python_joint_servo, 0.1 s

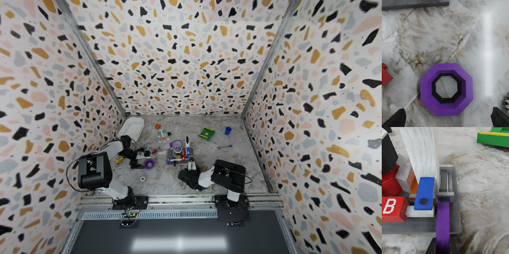R joints 70 101 30 17 52 47, 233 -63 29, 87 6 -49, 7 -100 1, 13. L joints 10 93 53 -56 28 100, 244 267 58, 0 -49 -87, -100 -2 2, 92. Camera -138 -48 898, 64 -2 -77, -1 -100 1
right.servo_j([1.213, 1.761, 0.517, 0.304, 0.910, 0.817])
right.gripper.move(0.013)
left.servo_j([0.182, 1.617, 0.921, -0.985, 0.489, 1.740])
left.gripper.move(0.092)

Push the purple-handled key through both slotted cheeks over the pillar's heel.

right.gripper.move(0.000)
left.servo_j([0.067, 1.583, 1.082, -1.110, 0.454, 1.659])
left.gripper.move(0.075)
